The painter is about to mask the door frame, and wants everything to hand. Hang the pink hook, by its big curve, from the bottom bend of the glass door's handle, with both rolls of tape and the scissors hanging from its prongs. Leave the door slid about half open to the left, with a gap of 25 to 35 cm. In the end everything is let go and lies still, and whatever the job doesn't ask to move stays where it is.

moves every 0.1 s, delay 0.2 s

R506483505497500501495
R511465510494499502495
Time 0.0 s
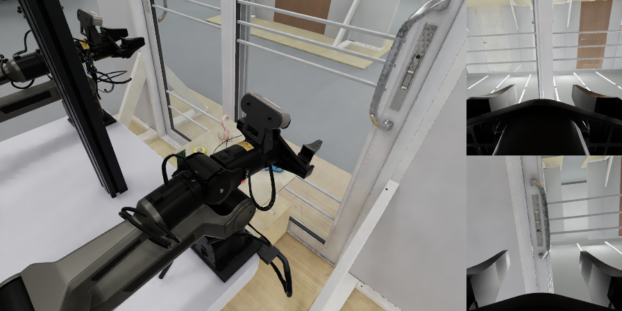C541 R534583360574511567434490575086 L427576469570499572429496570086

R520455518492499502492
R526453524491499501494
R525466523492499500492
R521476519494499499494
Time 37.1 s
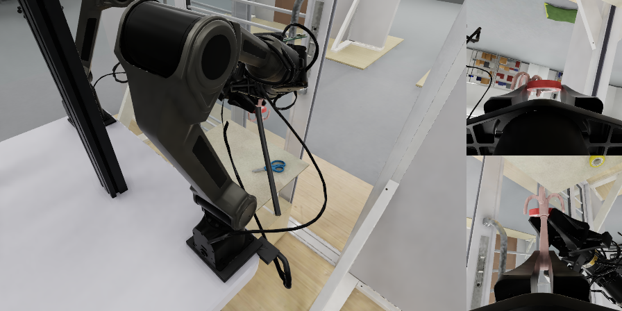C541 R520586406493558581400501491010 L519606417572534440555525580049

L496493498497502497490
L495493498498502497490
L495493498498502497490
L495494498499502497490
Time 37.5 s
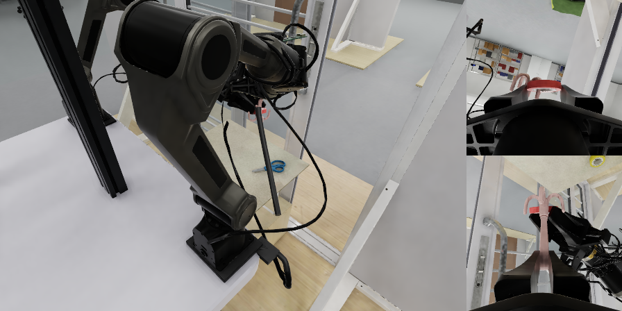C541 R520586406493558581400501491010 L519607417573528438555529578049

L496494497
L497495497
L498496498
L499496498
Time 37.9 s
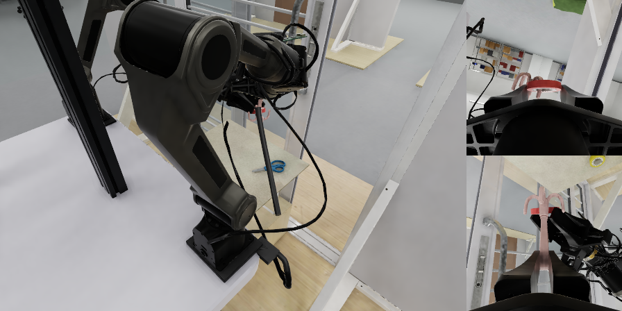C541 R520586406493558581400501491010 L518606417573527437556529577049

L500497499
hold
hold
hold
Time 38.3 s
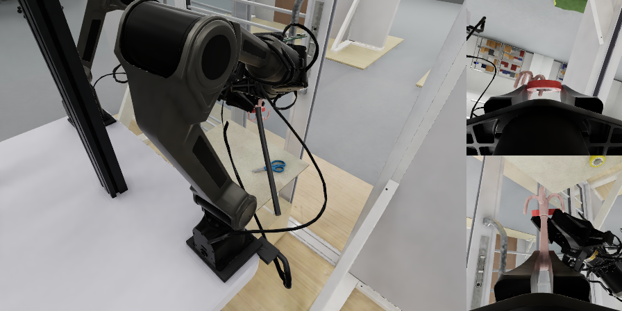C541 R520586406493558581400501491010 L518605417573526437557528577049

hold
L500500499500500500514
L500500499500500500512
L500500499500500500508
hold
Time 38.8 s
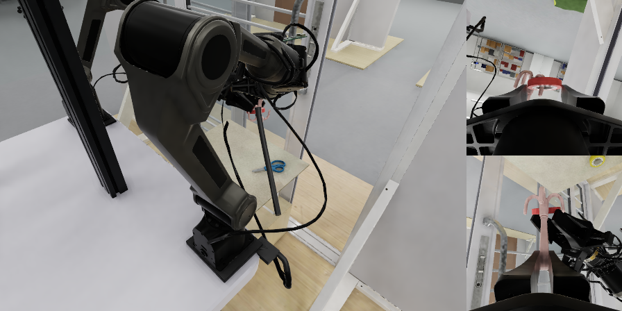C541 R520586406493558581400501491010 L518605417573526437557528577060

hold
hold
hold
hold
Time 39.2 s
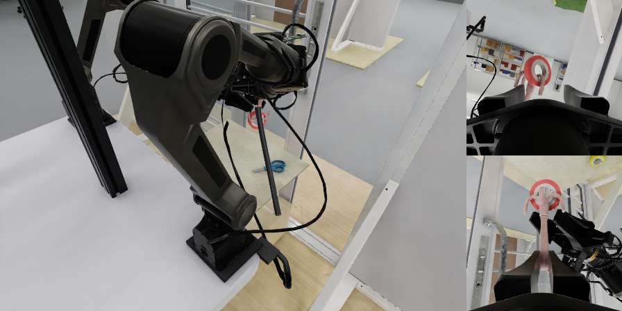C541 R520586406493558581400501491010 L518605417573526437557528577060

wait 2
L491498508
L483496516
L481499521505501499500
L483505521510501497500
L492516515517503496500
L500524510521503495500
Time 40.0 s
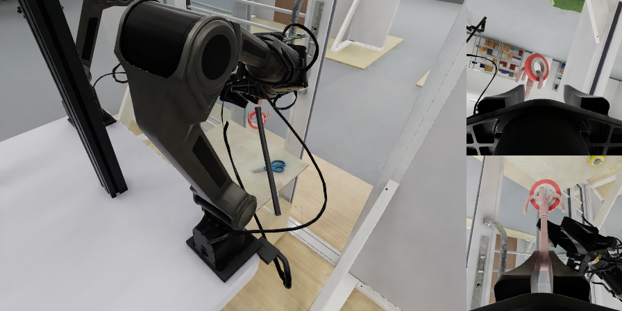C541 R520586406493558581400501491010 L514604422574527438557525579060

R511499509 L505529508525503495500
R522499518 L508532509526504495500
R531499524 L509534509526504496500
R535499526 L509533508526505496500
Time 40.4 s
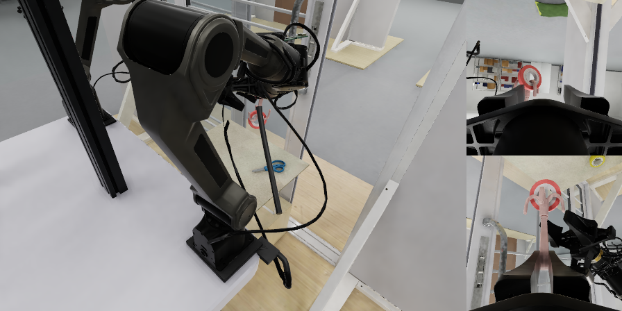C541 R521586408493558581400500491010 L513609425574534442560505580060

R535500525 L508533507526506497496
R535501524 L509532507525506497500
R535502523 L509530506525507497500
R535503522 L509530506526508497500
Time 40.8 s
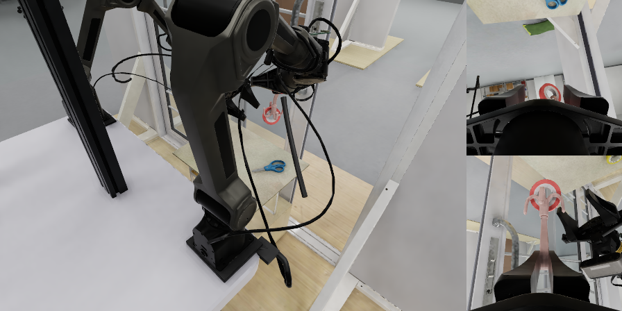C541 R532588416493559580400500491010 L515617428573545449564480574058

R535504520503499499491 L509528505526509497500
R534504519504499499491 L509528505525509497500
R534504518504499499491 L509527505525510497500
R533504517504499499491 L509527505525510497500
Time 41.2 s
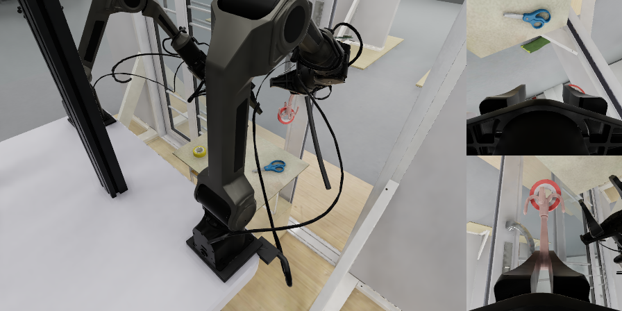C541 R546594424493560580400500491010 L518626430571555456569457558057

R521498511504499499491 L509525505525510497500
R509492505504499499491 L509525504525510498500
R501486502504499499491 L510524504525510498495
R498484501504498499491 L510523505525511498495
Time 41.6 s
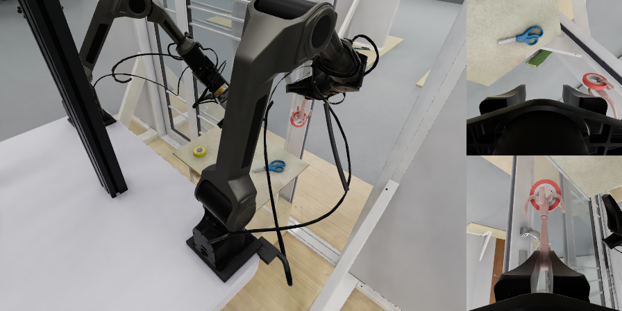C541 R554599428493560580400499492010 L520633430568562462573442536057

R498484501504499499491 L510522505525511498500
R498484500504499499491 L510521505525511498500
R498486500503499499491 L510520504525511499500
R499488500 L510520504525511499500
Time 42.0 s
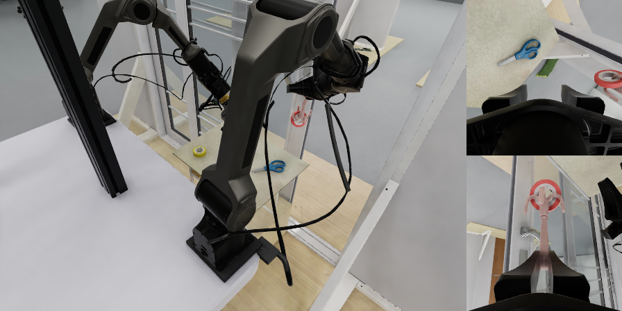C541 R554598428492559581400500491010 L523639430566568469574433510052

R499493500 L510519505525511499500
R500496500 L509518505526512499500
L509517505526512499500
L509516505525512500500
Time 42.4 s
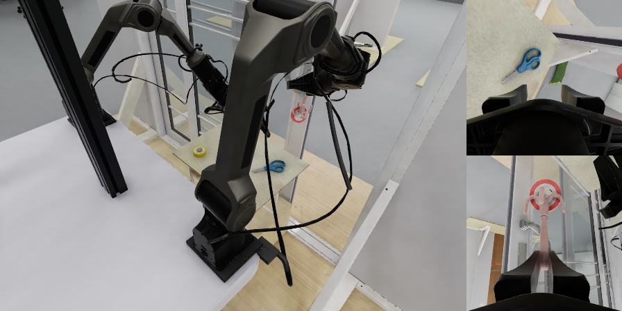C541 R554595428492557582401501490010 L525644429563573476572432483052

L509516505525512500495
L509515506526513500495
L508514506527514500500
L508513506527513500500
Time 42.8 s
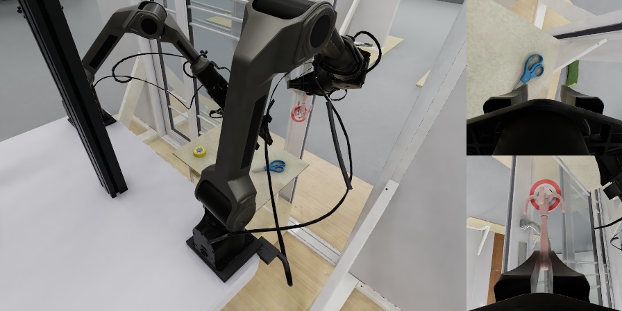C541 R554595428492557582401501490010 L528649428561577483566438458048

L509512506527513500500
L509511507527513500500
L508510508528514500500
L508509509528514500500
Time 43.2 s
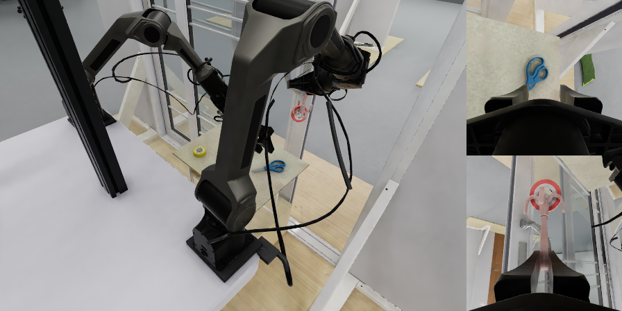C541 R554595428492557582400501490010 L530653426559580490557450435048

L509508509529514500495
L509507510528513501495
L507503511523508500500
L506501512521507501500
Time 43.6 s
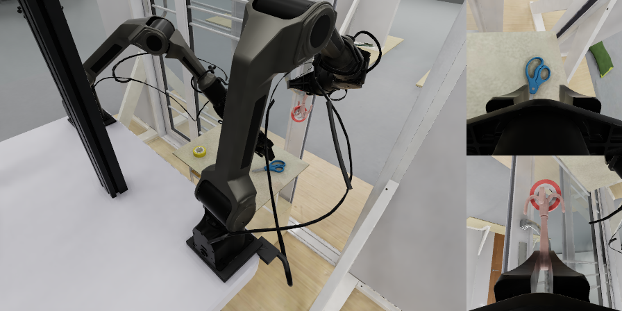C541 R554595428492557582400501490010 L531657424558581496545463419045

L506501512521506501500
L506500512520506501500
L505501511522508501500
L505501510524509501500
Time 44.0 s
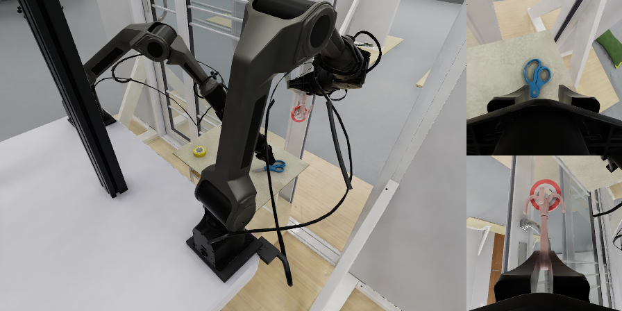C541 R554595428492557582400501490010 L532660423557582503534479408044

L505499511522507501500
L505497513517504500500
L505494515512501500500
L504493516510499499500
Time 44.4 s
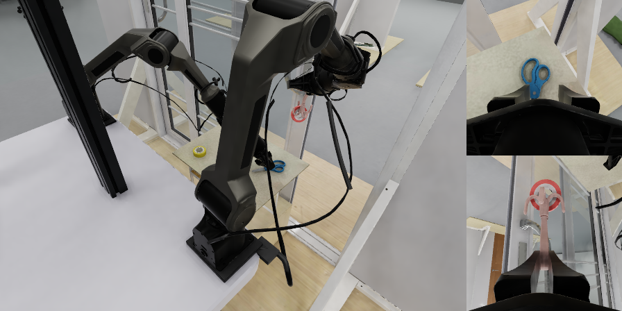C541 R554595428492557582400501490010 L533662422556582507526491404044

L504492516510499499500
L503493517509498499500
L503493515508498499500
L502494511506498499500
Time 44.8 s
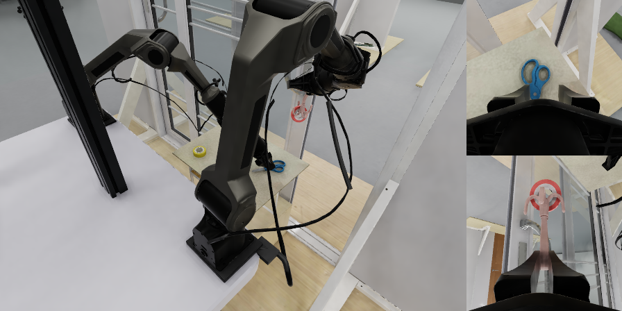C541 R554595428492557582400501490010 L533662423556582510524495403044

L502496508504498500500
L501497504
L501497501
hold
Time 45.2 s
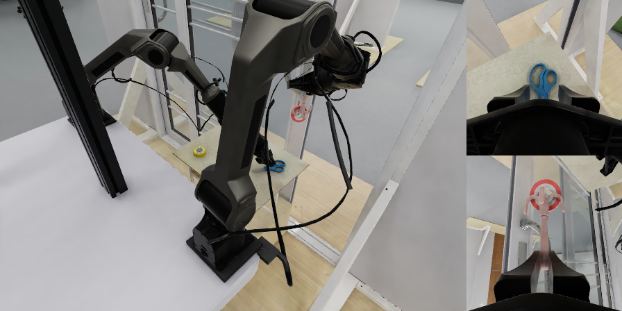C541 R554595428492557582400501490010 L534661426556581515525500403044

hold
hold
hold
hold
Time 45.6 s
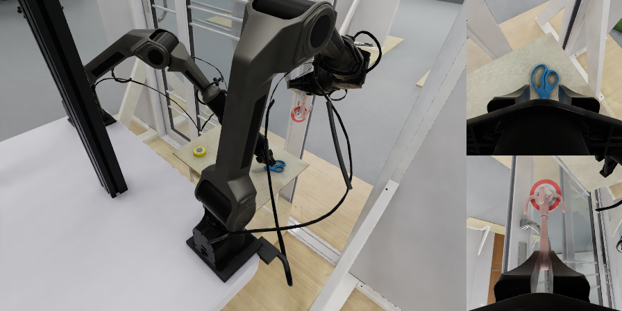C541 R554595428492557582400501490010 L534661426556581515526500403044

hold
hold
hold
hold
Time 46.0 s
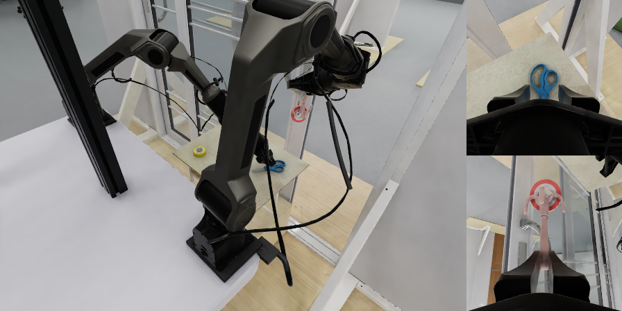C541 R554595428492557582400501490010 L534661426556581515526500403044

hold
L500508500
L499514501
L499517500
L497521500
L497520500
L498518499
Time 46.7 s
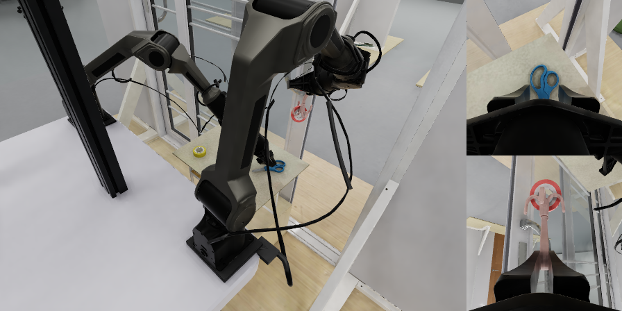C541 R554595428492557582400501490010 L534662426557581516526500404044

L498516499
L498516499
L498516499
L498515499
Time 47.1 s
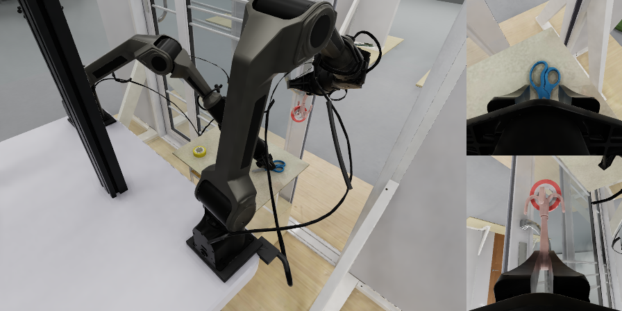C541 R554595428492557582400501490010 L534666426557581516526500404044

L498512499
L497509500
L497507500
L497507500
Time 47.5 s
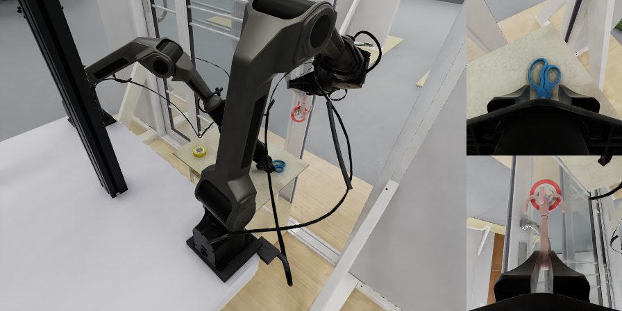C541 R554595428492557582400501490010 L534668426557581515526500404044

L497507500
L497507500
L497507500
L498505500
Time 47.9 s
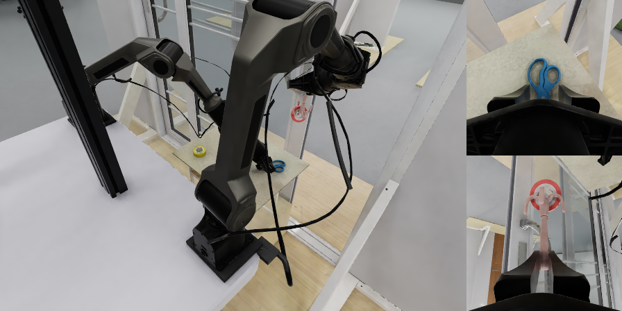C541 R554595428492557582400501490010 L534669426557581515526500403044

L499502500
hold
hold
hold
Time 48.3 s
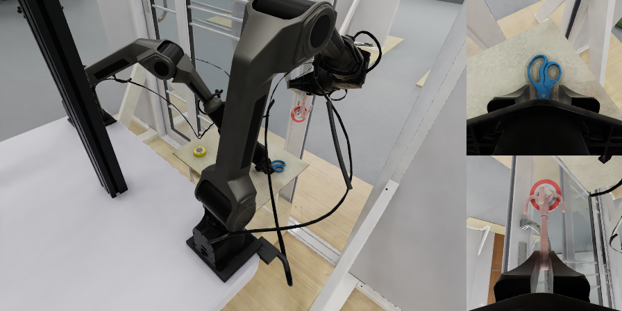C541 R554595428492557582400501490010 L533670426556581515526500403044

L500500500500500500495
L500500500500500500495
L500500500500500500490
L500500500500500500490
L500500500500500500490
L500500501500500500490
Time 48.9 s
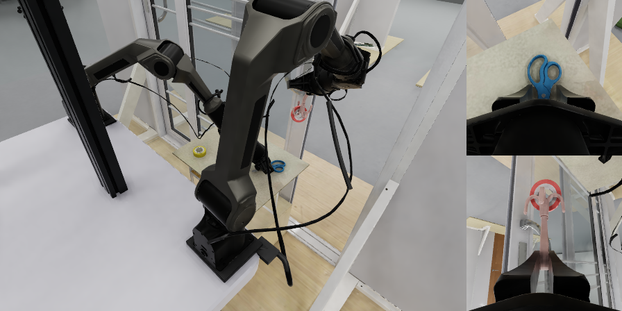C541 R554595428492557582400501490010 L533670426556581515526500403031

L500500500500500500490
L500500500500500500490
L500500500500500500490
L500500500500500500490
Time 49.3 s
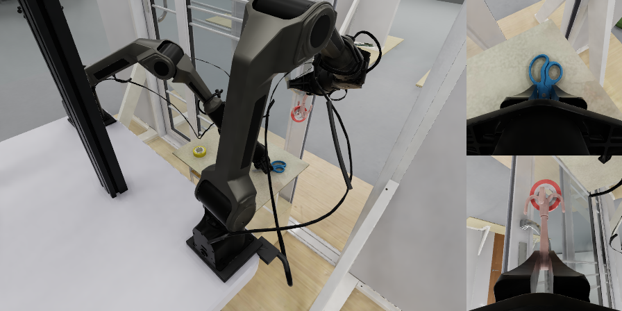C541 R554595428492557582400501490010 L533670426556581515526500403021

L500500501500500500495
L500500501500500500495
L500488500500500500495
L500475499500500500505
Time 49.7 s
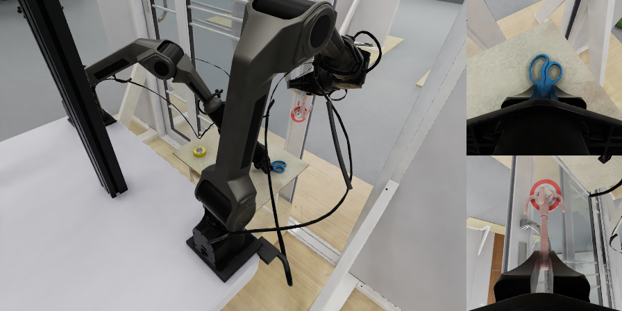C541 R554595428492557582400501490010 L533670426556581515526500403020

L509459486505501496500
L520447474509502491500
L526441461511503487500
L528438455512503484500
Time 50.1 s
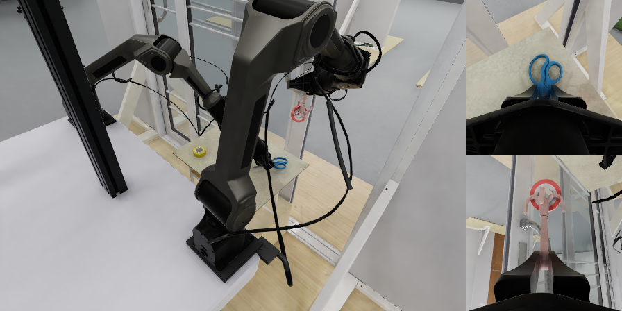C541 R554595428492557582400501490010 L535662423558579517525503403020

L525435455511502482500
L523432458511500481500
L518426464511498480500
L514420470511496479500
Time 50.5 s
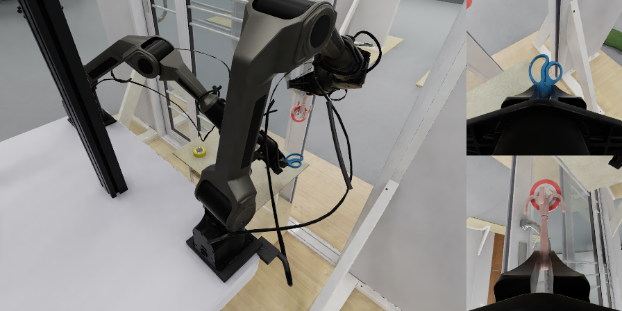C541 R554595428492557582400501490010 L543646407571567523521510403020

L507419496511491480500
L502420521512487482500
L499437534511487487500
L498455539509488491500
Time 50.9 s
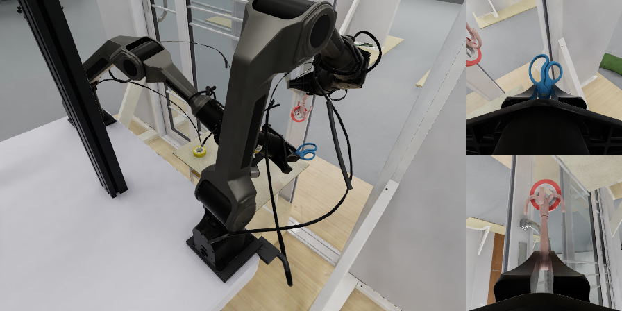C541 R554595428492557582400501490010 L546626399580551532528515405020

L497471535508491495500
L497478530507493496500
L497479525507495496500
L498478521507495496500
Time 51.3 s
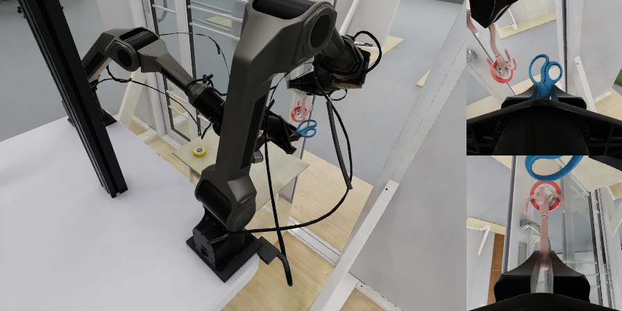C541 R554595428492557582400501490010 L545619408579545542538518409020

L499478519506496496500
L499478519506496496500
L499479520506496496500
L499479520507496496500
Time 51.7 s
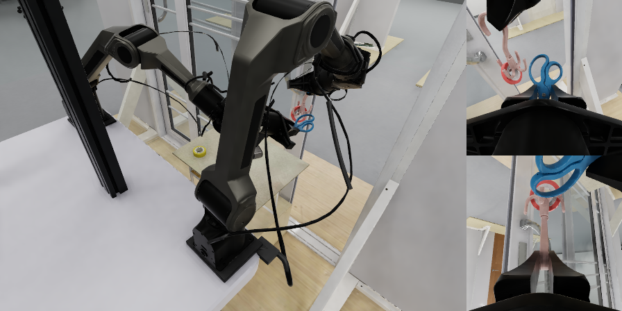C541 R554595428492557582400501490010 L544617411578544544540518410020

L499480518507496497500
L499482515506497497500
L500483512506498497500
L500483511506498497500
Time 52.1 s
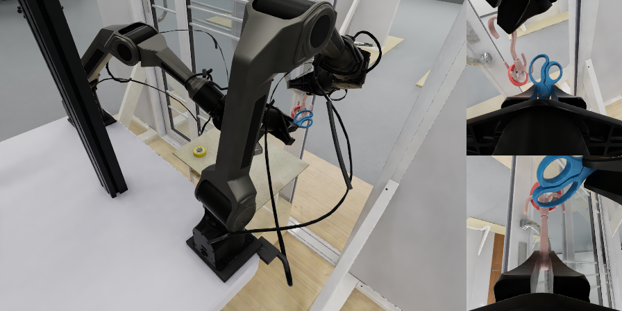C541 R554595428492557582400501490010 L544616413577543546542519411020

L500484510506498497500
L500484510506498497500
L500486509505498497500
L500491506503499498500
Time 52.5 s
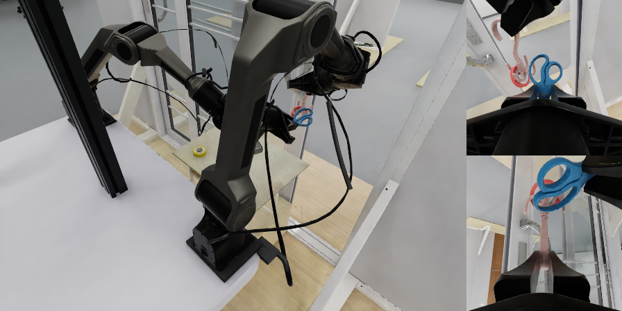C541 R554595428492557582400501490010 L544614414577541548543520412020

L500496503
hold
hold
hold
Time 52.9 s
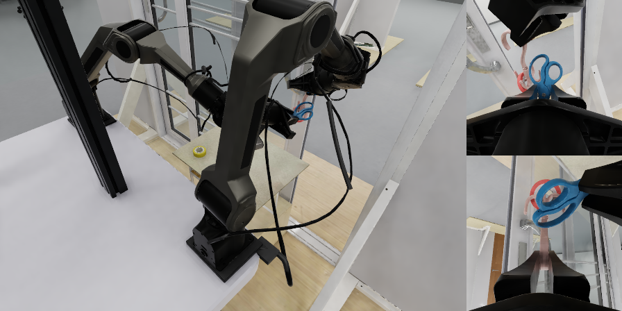C541 R554595428492557582400501490010 L544612416578539550544522413020

L505501502498498499500
L510502503497496498500
L513505505496495498500
L512509505495494499500
L508513504496496500500
L505514501498498500500
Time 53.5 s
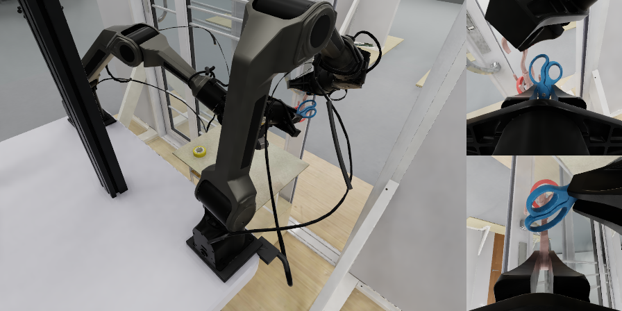C541 R554595428492557582400501490010 L547611417577538552549518415020

L503514499
L503513498
L503508498
L503507498
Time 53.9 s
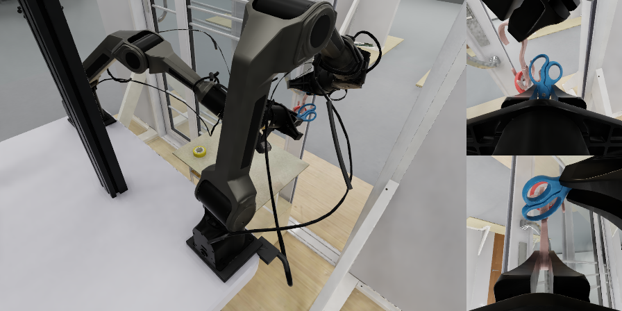C541 R554595428492557582400501490010 L548616418575539553551518416020

L503507497
L503507497
L503509497
L503509497
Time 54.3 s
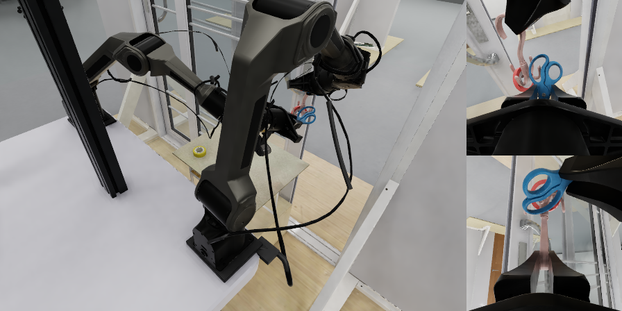C541 R554595428492557582400501490010 L548618418575539553551518416020

L503507497
L503504497
L503502497
L503501497
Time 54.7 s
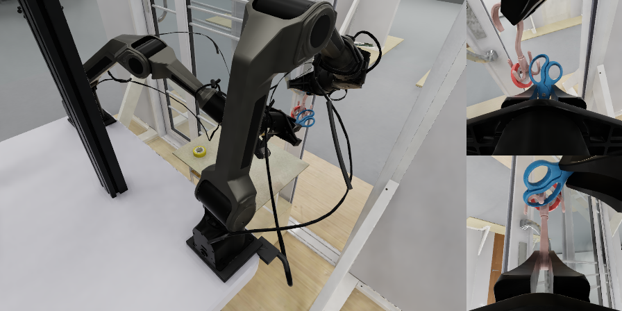C541 R554595428492557582400501490010 L548620418575539554551518416020

L503501497
L503501497
L502501498
L501501498
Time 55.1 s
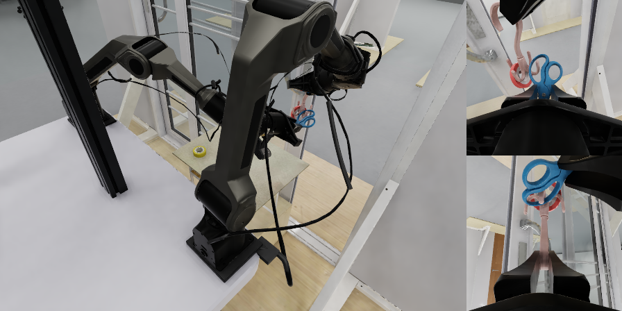C541 R554595428492557582400501490010 L548620418575539553551517416020

hold
hold
hold
hold
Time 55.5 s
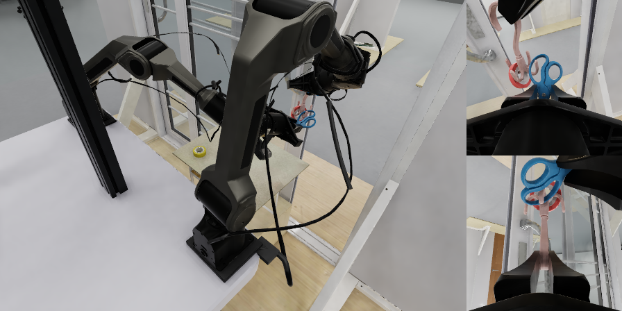C541 R554595428492557582400501490010 L548620418575539553551517416020

hold
L500500500500500500514
L500500500500500500511
L500500500500500500506
hold
